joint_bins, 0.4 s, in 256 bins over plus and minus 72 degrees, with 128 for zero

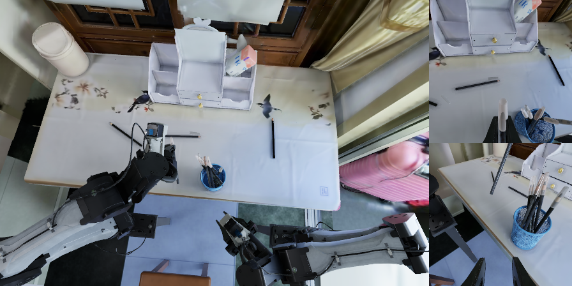R joints 108 56 31 -16 51 34, 46 -27 166, 59 69 -42, 76 -65 1, 30. L joints -53 57 61 -49 -26 -36, 224 134 256, 73 -25 -63, -19 -97 17, 10. Camera 51 0 885, 30 2 -95, 8 -100 0

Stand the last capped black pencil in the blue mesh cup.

128 128 128 128 128 128 82 109 135 124 151 108 135 9
